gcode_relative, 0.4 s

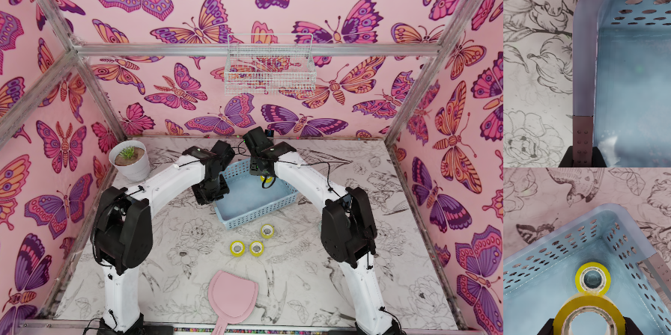R 501 -42 113, 57 -2 -82, -8 -100 -3, 46. L 391 135 80, 17 9 -98, 45 -89 0, 12. Camera -52 -13 815, 62 2 -79, 2 -100 -1

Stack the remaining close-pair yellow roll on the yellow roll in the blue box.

T1 G91 G1 X14.6 Y-1.8 Z-33.5 A-0.6 B0.8 C-0.4 S30.5
T2 G91 G1 X0.0 Y0.0 Z0.0 A0.0 B0.0 C0.0 S0.0
